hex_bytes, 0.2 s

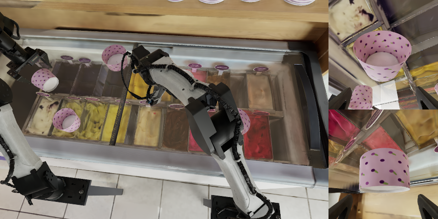R 14 641 403, 41 82 40, -67 -2 74, 94. L -526 608 436, 14 98 -10, 55 0 84, 93. Camera 730, -5 91 41, 100 5 0

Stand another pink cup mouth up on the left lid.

7E880283D800800800013800800800800800800013
